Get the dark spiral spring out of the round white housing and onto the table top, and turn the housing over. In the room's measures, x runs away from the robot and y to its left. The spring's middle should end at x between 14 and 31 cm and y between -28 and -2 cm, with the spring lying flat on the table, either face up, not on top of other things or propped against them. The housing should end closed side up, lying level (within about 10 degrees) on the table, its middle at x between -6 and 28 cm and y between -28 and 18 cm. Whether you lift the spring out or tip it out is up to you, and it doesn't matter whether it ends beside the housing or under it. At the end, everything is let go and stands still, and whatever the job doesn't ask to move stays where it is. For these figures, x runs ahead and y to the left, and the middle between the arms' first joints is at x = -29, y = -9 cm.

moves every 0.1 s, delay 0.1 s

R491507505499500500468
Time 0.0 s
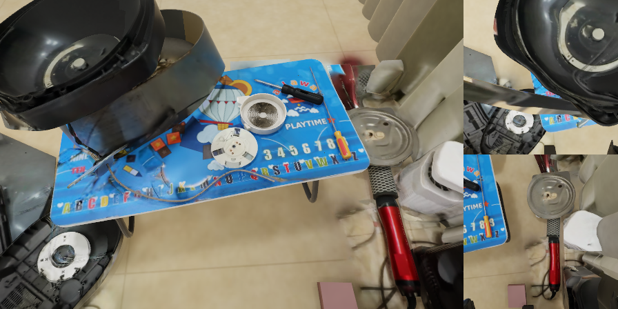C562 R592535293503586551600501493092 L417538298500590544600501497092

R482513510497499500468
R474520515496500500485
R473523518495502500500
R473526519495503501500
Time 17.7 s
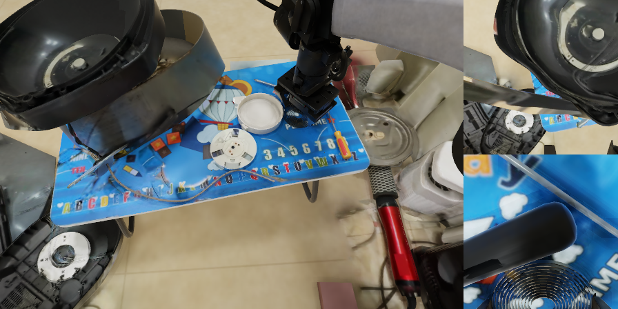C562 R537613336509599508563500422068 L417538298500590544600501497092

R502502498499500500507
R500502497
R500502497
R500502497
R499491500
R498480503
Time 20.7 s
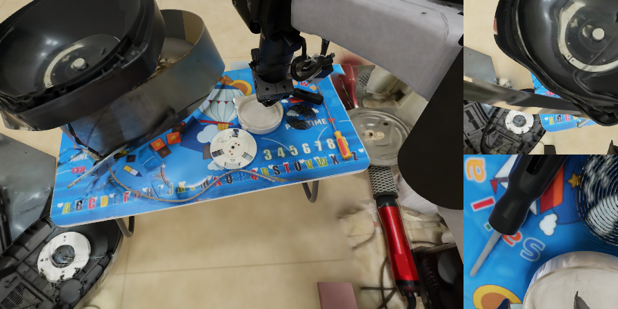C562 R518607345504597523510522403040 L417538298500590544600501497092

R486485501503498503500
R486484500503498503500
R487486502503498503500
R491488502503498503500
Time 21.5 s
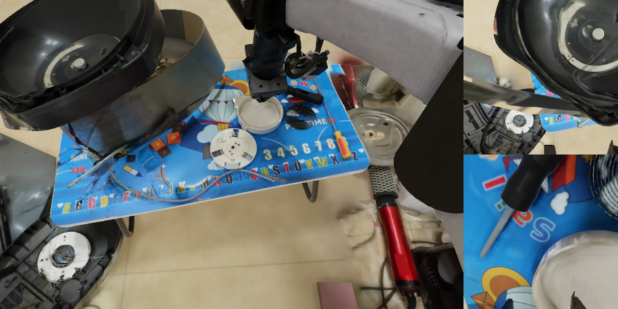C562 R515604345501597525511525404037 L417538298500590544600501497092

R499494501
R500494500
R501494500
R501494500
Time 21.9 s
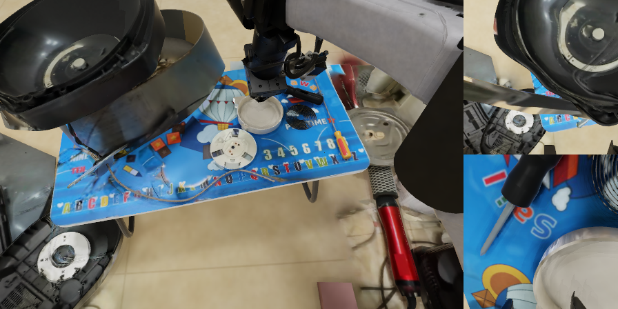C562 R514604345500597525511525404037 L417538298500590544600501497092

R501495500
R501497500
hold
hold
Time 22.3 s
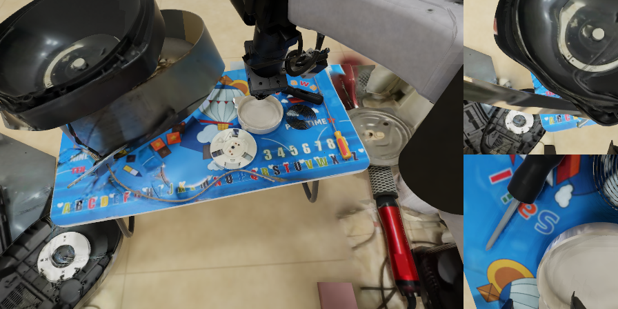C562 R514603345499596526511526404037 L417538298500590544600501497092

hold
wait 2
R500509502
R501517504
R501519503
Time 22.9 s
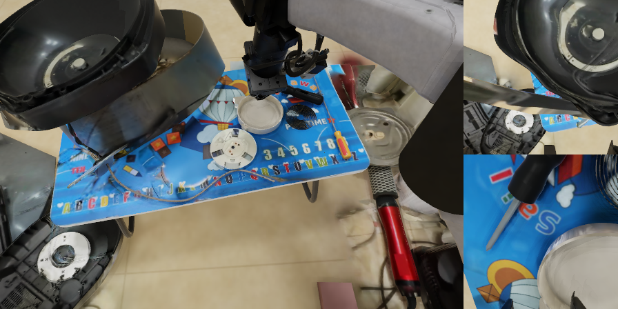C562 R514603346499596527511527404037 L417538298500590544600501497092

R501521500
R502523500
R503525499497500498500
R503524498497500498500
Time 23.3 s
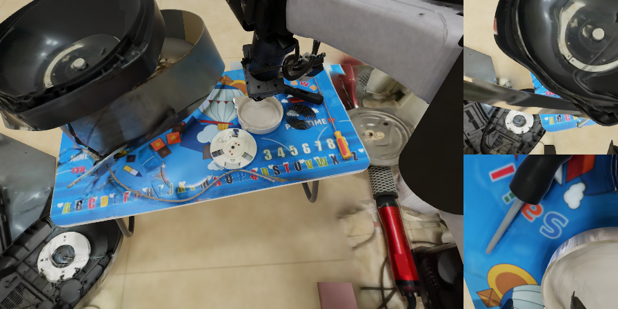C562 R513606347498596529511529405037 L417538298500590544600501497092

R503523499497500498493
R504524498496501498493
R503523500497501498500
R502523501497501498500
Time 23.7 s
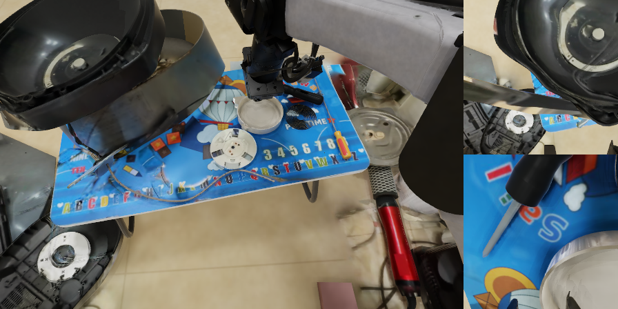C562 R513607347498596529511529405030 L417538298500590544600501497092

R503523501496501497500
R503523501496501497500
R503522502496501497500
R502521502496501498500
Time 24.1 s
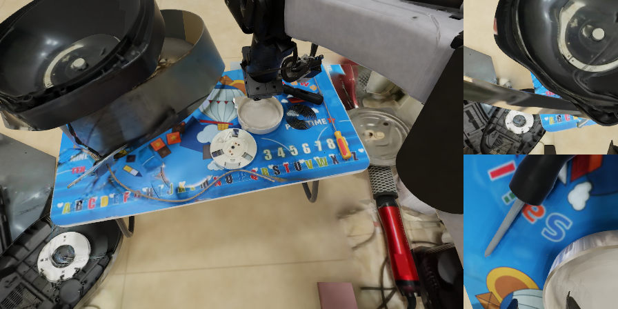C562 R513607348498596529511529405030 L417538298500590544600501497092

R502520502497501498475
R503521502497501498475
R503521501496501498491
R503521501496501498500
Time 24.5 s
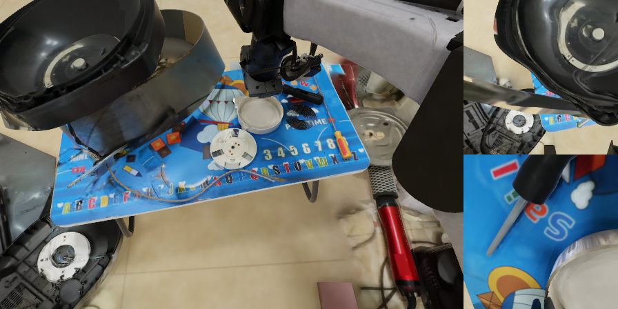C562 R512607348498596529511529405001 L417538298500590544600501497092

R503522501496501498500
R504522500496501498500
R504520499497501498500
R503512499
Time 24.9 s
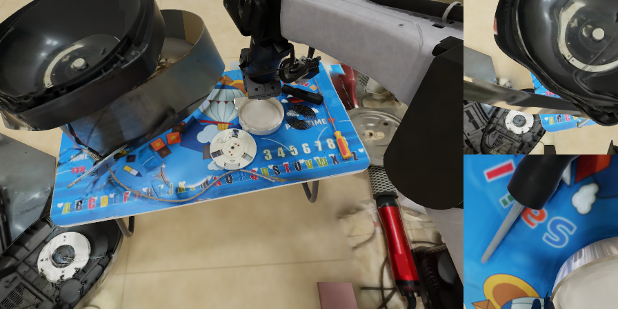C562 R513610348499596528511528405001 L417538298500590544600501497092

R502505499
R501503500
R501503499
R501503499
R501503499
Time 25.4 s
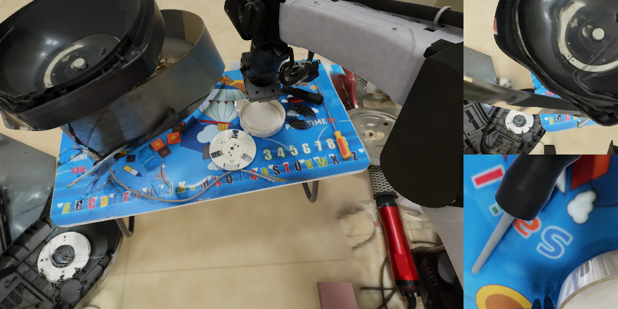C562 R513611348499596527511527404001 L417538298500590544600501497092

R501502499
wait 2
R500493500501500500500
R499485502502500501500
R498478503504500502500
R498472504505500502500
R498468505505500503500
R497463506506500503500
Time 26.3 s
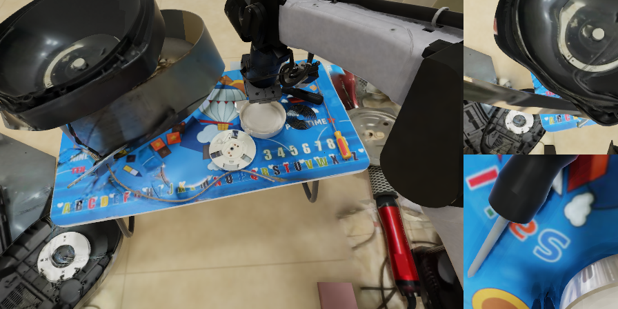C562 R513612348499596526511526404001 L417538298500590544600501497092

R497463506506500503500
R496463507507500504500
R496463508507500504500
R496463507507500503500
R496464507507500503500
R496464507507500503500
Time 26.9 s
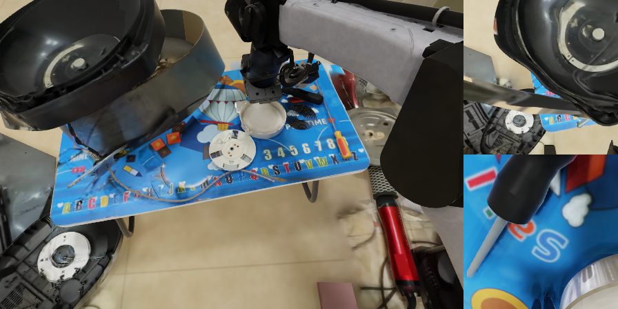C562 R513612348499596526511526404001 L417538298500590544600501497092

R496466506506500503500
R497476505505500502500
R498489503503500501500
hold
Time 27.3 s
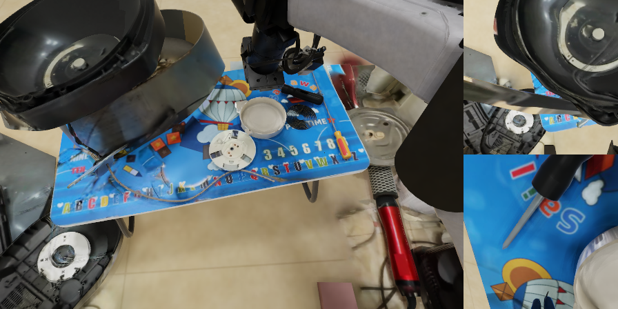C562 R513602349496595532511532406001 L417538298500590544600501497092

R500505500
R500505500
R500505500
R500505500
R500505499
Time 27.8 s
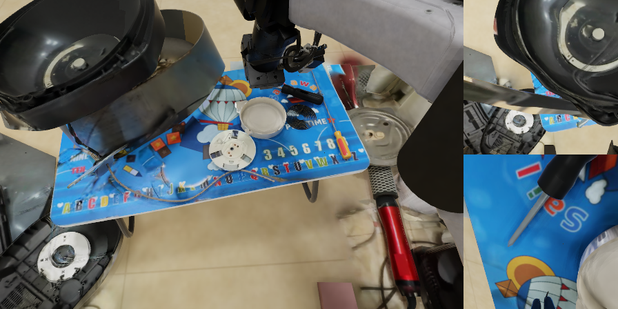C562 R513602350496594533510533406001 L417538298500590544600501497092

R500505499
R500505499
R501505499
R501505499
R502507494496498499535
R503510489494497498535
R504510487493497498516
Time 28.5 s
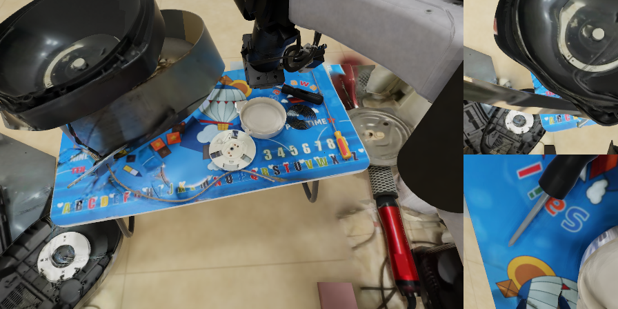C562 R513602349497595532511532406027 L417538298500590544600501497092

R503511487493496499500
R502512489493496499500
R502513490494497499500
R501516492494498500500
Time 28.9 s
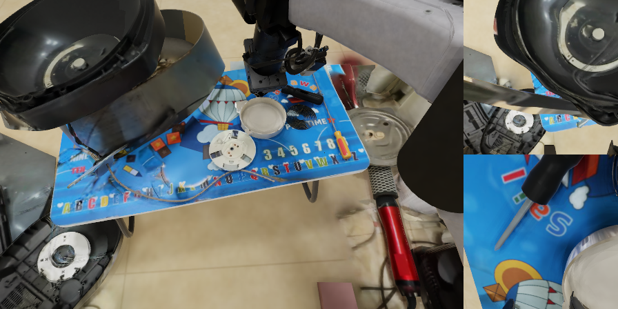C562 R514603347498596529513529405035 L417538298500590544600501497092

R501519493494498500500
R501522493494498499500
R502525492493498499495
R502527492493498498495
R502528492493498498500
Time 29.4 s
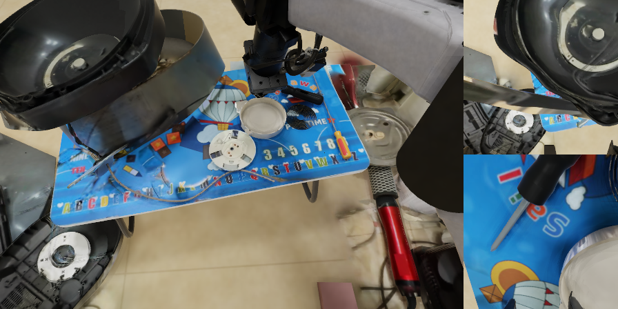C562 R514604347498596528513528405032 L417538298500590544600501497092

R502527492493498499500
R502525492493499499500
R502523492494499499500
R502521493494499499500
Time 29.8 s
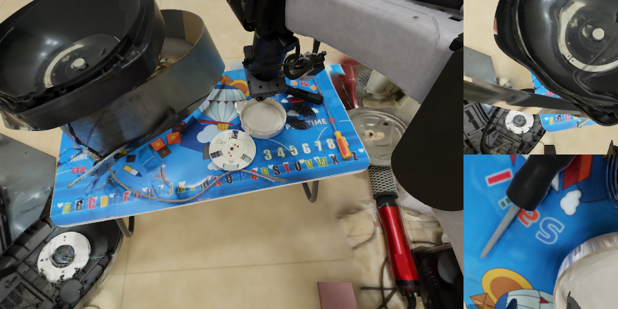C562 R514606346499597526514526404031 L417538298500590544600501497092

R502519493494499499500
R501518494495499500500
R501517494495499500500
R501516494495499500500
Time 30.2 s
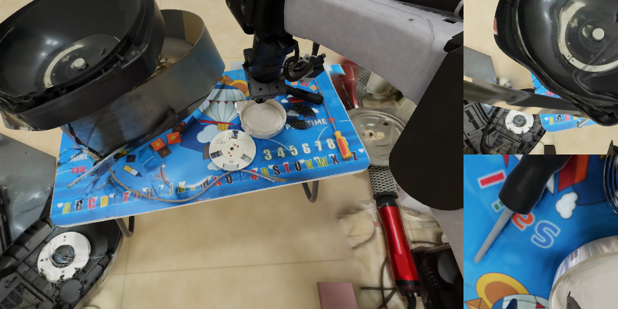C562 R514608346500597525514525404031 L417538298500590544600501497092

R501515495495499500500
R501512496496499500500
R501505498
hold
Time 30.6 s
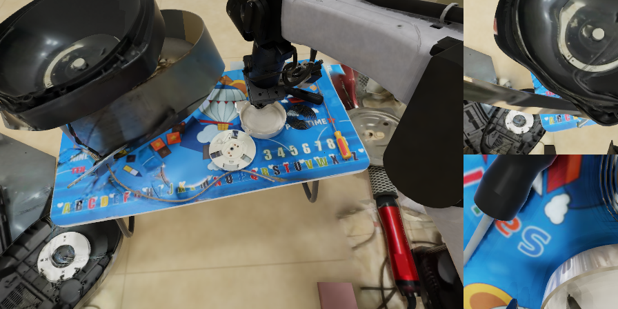C562 R514611345499598522514522403031 L417538298500590544600501497092

hold
hold
R501501500500500499483
R500501500500500499483
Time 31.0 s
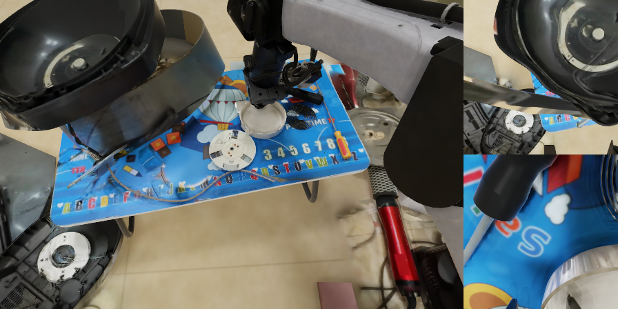C562 R514611345499598521515521403027 L417538298500590544600501497092

R500500501500500500492
hold
R500499502
hold
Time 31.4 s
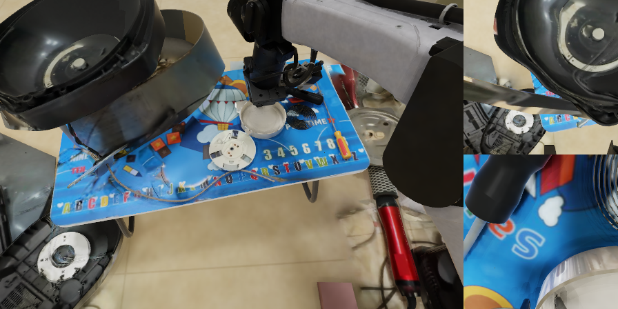C562 R514612344500598520515520403015 L417538298500590544600501497092

R500499501501500500494
R500499501501500500494
hold
hold
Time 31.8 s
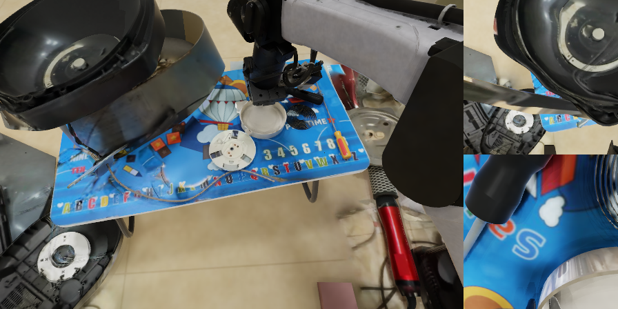C562 R514612344499598520515520403008 L417538298500590544600501497092

hold
hold
hold
hold
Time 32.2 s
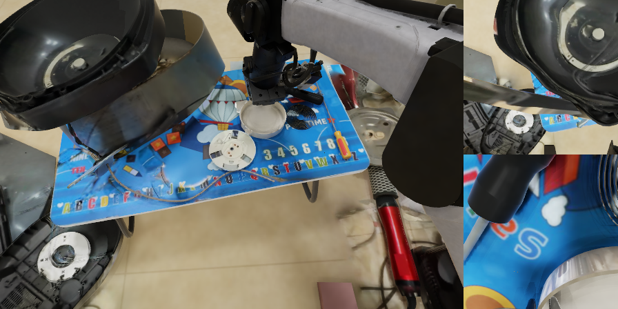C562 R514612345499598521515521403008 L417538298500590544600501497092

hold
hold
hold
hold
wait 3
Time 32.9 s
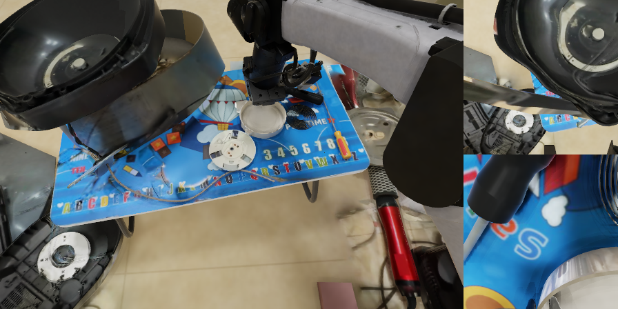C562 R514612345499598521515521403008 L417538298500590544600501497092

R500493501501500500500
R500487502502500501500
R499481503503500501500
R498475504505500502500
R497467505512497503500
R496460506519493504500
R495455506524490505500
R494452505525488505500
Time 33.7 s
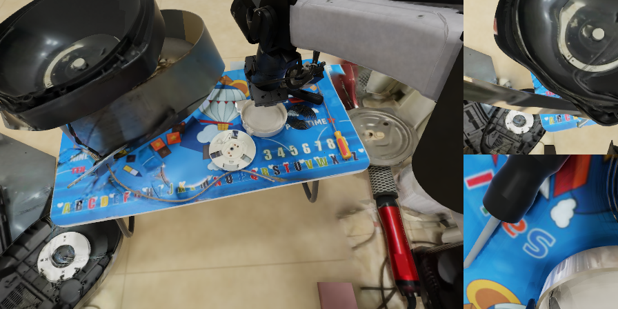C562 R515609346496595531517532407008 L417538298500590544600501497092

R494455504524488506500
R492460502523487506500
R491465501522486506500
R489466501522486507500
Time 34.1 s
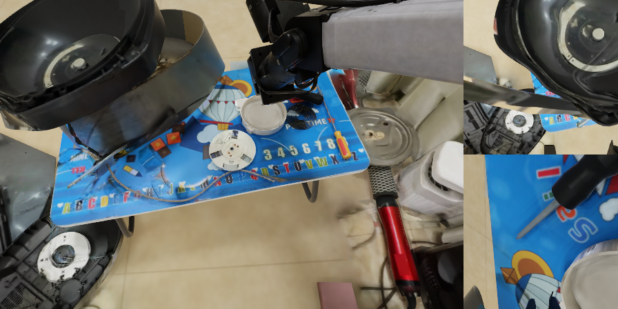C562 R514601348485583554523556421008 L417538298500590544600501497092

R487466502522486509500
R486466501521485510500
R484468501520484511500
R485469502520484512500
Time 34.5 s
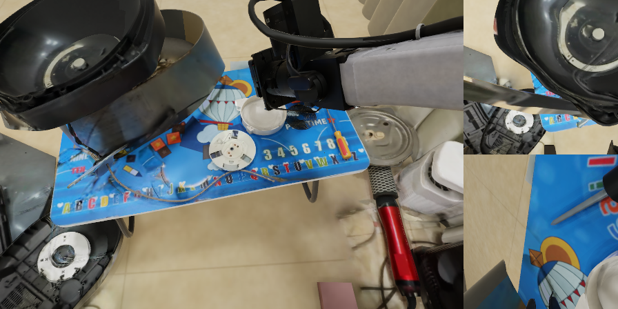C562 R511596349471565570526576440008 L417538298500590544600501497092

R485471503520484513500
R483472502520484513500
R481475502519483513500
R481483502518483513500
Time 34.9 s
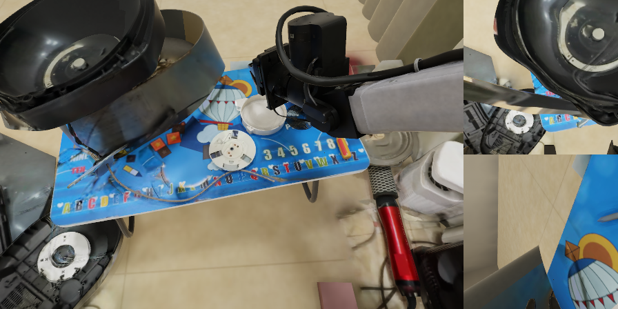C562 R509590351455542579520591463008 L417538298500590544600501497092

R481496502515483513500
R482510500512483512500
R481514499512482512500
R481512499511482513500
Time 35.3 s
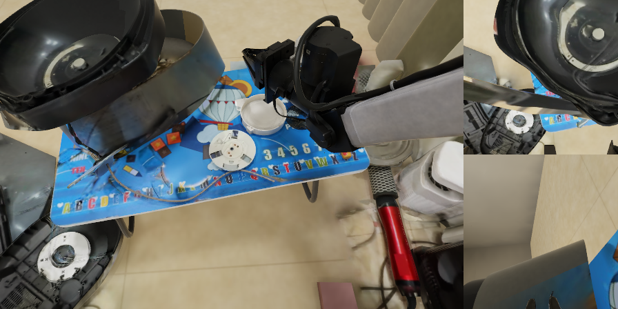C562 R506585354441515580508599488008 L417538298500590544600501497092

R483509499506486510500
R485505500502489506500
R487494502503492505500
R489491503504494504500
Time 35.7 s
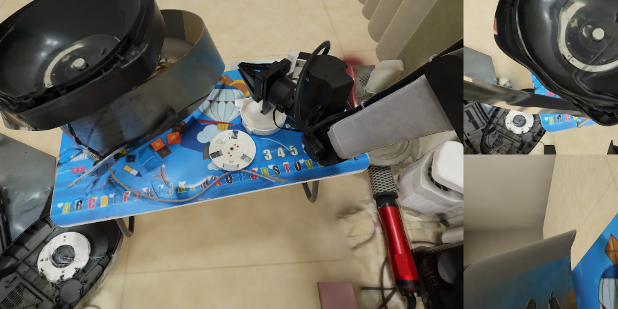C562 R504592353433507574502600493008 L417538298500590544600501497092

R491495504503495503500
R492498504502496503500
R492498504502496503500
R492495504503496503500
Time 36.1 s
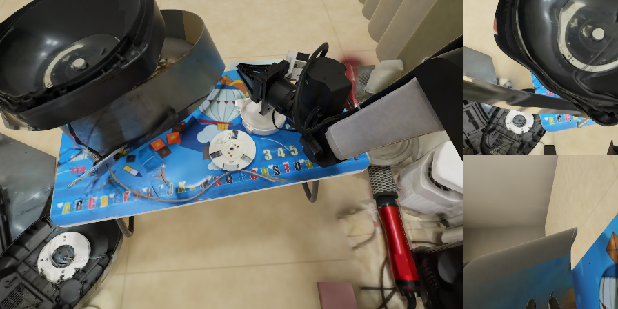C562 R503593352432506573502600494008 L417538298500590544600501497092

R492493504503496503500
R492491505503496503500
R492490505503496503500
R492490505503496503500
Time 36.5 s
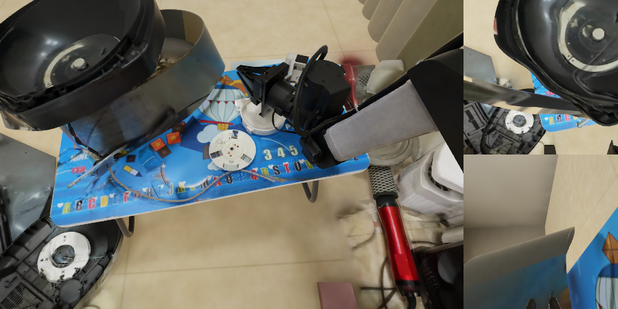C562 R503593353432505573501600494008 L417538298500590544600501497092

R494493502502497502500
R496497501
hold
hold
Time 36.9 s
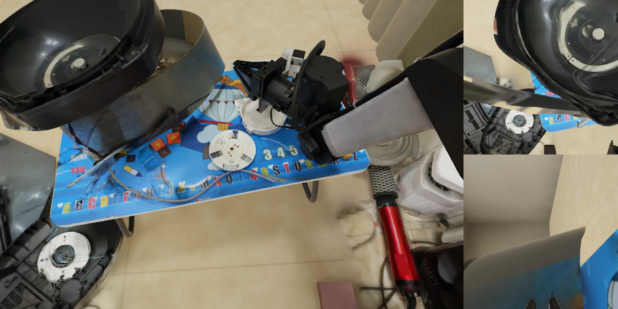C562 R501591354430502571499600496008 L417538298500590544600501497092

hold
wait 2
R502494500496502498500
R503487500493504497500
R503468503491506496500
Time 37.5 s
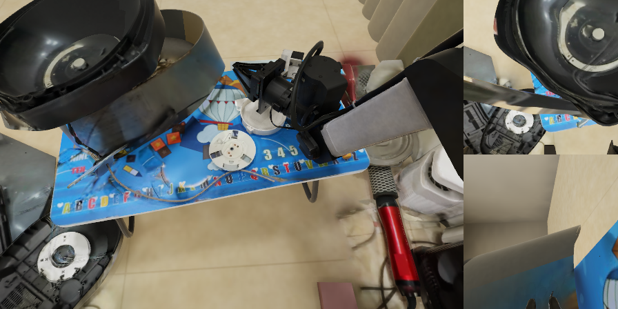C562 R501594353430507571501600491008 L417538298500590544600501497092

R503441506494509496500
R504428508496511497500
R503427510497512497500
R501437508496511496500
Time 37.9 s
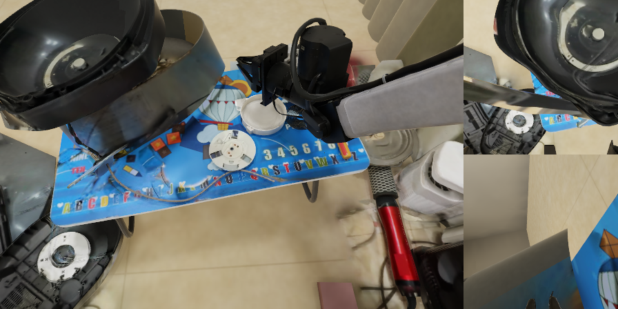C562 R503589355436526573509596473008 L417538298500590544600501497092

R500445506494511496500
R501450505494511496500
R502450505494512496500
R503451504494512496500
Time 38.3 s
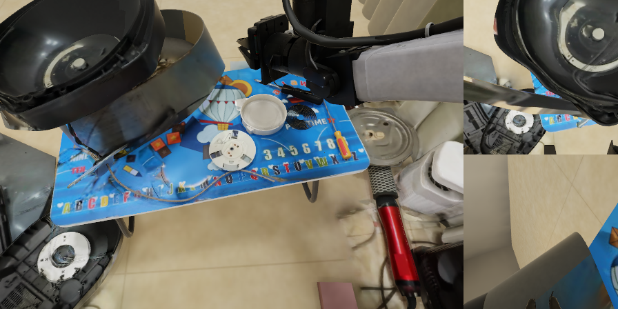C562 R504581357446543572514590458008 L417538298500590544600501497092

R503451504494512496500
R503453503494512496528
R503455503494512497528
R502460503494511497514
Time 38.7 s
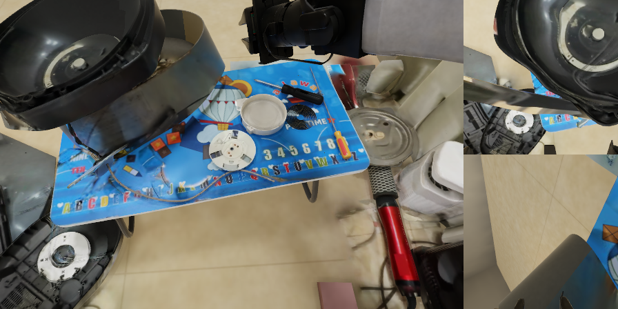C562 R505574358457558569515580443028 L417538298500590544600501497092

R502468504493511496500
R503487502489511494500
R505507498486511492500
R506520495484511491500
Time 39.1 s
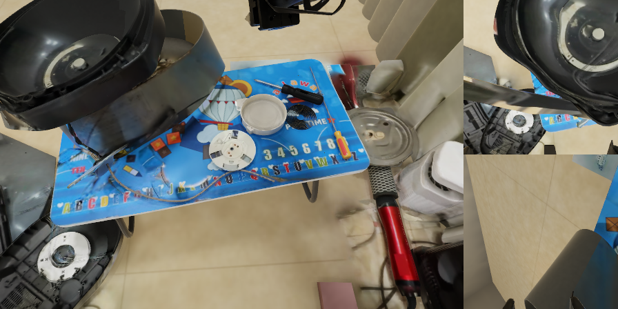C562 R507565359466568565513572432035 L417538298500590544600501497092

R506524493484510491500
R506526492485509491500
R507529490486508491500
R508534487487506490500
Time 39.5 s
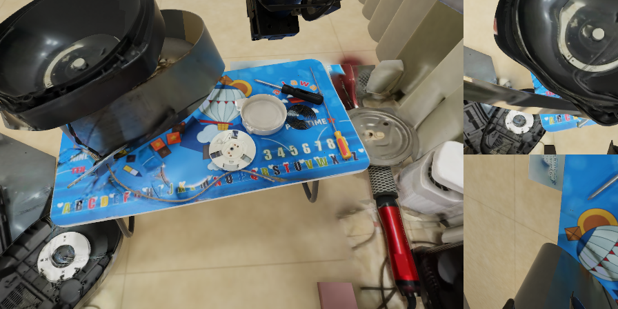C562 R510574356479584551513554417035 L417538298500590544600501497092

R508537484488504490500
R508537483488503490500
R506527486492502492500
R503522492495501494500
